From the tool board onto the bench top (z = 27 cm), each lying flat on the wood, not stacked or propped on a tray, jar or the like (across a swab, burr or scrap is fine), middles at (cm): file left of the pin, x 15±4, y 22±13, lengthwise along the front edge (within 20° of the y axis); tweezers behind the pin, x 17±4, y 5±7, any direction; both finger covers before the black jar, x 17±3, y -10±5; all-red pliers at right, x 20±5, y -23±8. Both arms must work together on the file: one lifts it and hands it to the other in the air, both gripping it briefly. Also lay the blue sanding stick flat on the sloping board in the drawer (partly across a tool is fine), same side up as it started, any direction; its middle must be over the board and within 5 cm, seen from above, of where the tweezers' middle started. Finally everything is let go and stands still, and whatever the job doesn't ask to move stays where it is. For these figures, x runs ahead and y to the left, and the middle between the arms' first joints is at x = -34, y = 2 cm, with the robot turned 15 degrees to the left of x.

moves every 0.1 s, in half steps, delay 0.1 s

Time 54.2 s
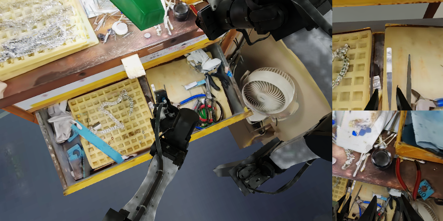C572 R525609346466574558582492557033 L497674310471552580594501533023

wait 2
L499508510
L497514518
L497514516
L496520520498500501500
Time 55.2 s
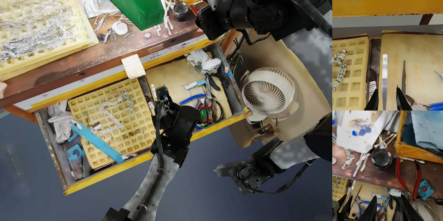C572 R525609346466574558582492557033 L498673313472550582595499533023

L489542522495498503500
L489538522
L489540516493500502500
L490536512493500502500
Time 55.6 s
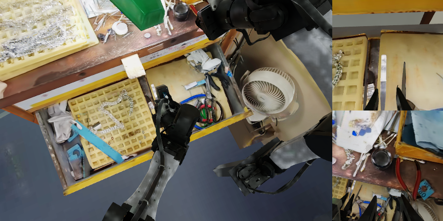C572 R525609346466574558582492557033 L498674315472550582594500533023

L490532512
L493534510
L493534510
L492530506
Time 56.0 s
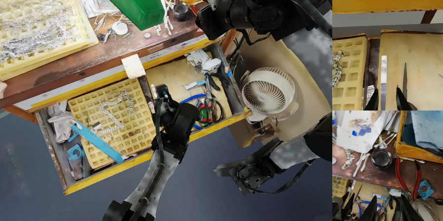C572 R525609346466574558582492557033 L497676316471551581594500533023

L497520503
L501506502
hold
hold
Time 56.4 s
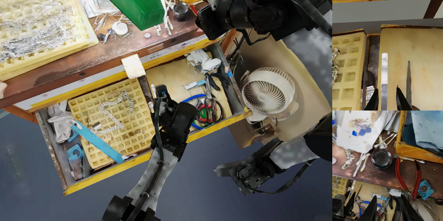C572 R525609346466574558582492557033 L497678316471552581594501533023

hold
L498504499
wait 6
L496504501
L493506502
L493506504
L490508505
L490508505
L491508503
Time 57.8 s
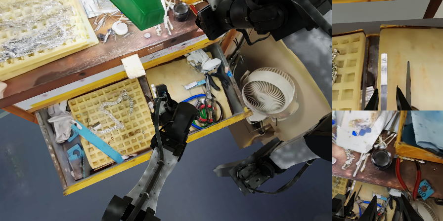C572 R525609346466574558582492557033 L497677316472552581595501532023

L491508503
L491508502
L491508502
L492510500
L492510500
